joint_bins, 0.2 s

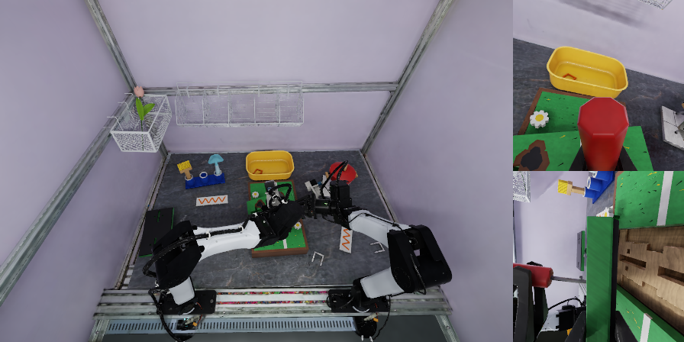R joints 12 86 40 10 -58 49, 309 -91 142, 24 92 -31, 7 -34 -94, 18. L joints -63 98 66 -2 -56 -46, 323 -20 199, 94 -4 -33, 5 -96 28, 20. Camera -118 54 877, 64 0 -77, -1 -100 -1

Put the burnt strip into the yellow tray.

128 128 128 127 128 127 0 128 128 129 127 127 127 0
